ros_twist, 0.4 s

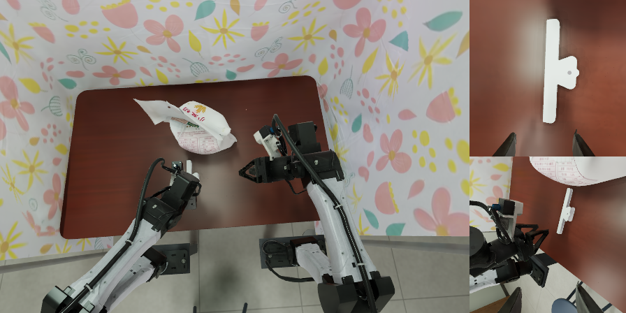R 237 -79 239, 12 77 -62, 22 -63 -74, 45. L 216 130 90, 40 1 -92, 0 -100 -1, 46. Camera 74 -37 909, 30 -1 -95, -6 -100 -1

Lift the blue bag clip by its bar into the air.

right_twist: {linear: {x: 0.000, y: -0.001, z: 0.000}, angular: {x: 0.00, y: 0.00, z: 0.00}}
right_gripper: {position: 0.045}
left_twist: {linear: {x: 0.000, y: 0.000, z: 0.000}, angular: {x: 0.00, y: 0.00, z: 0.00}}
left_gripper: {position: 0.045}
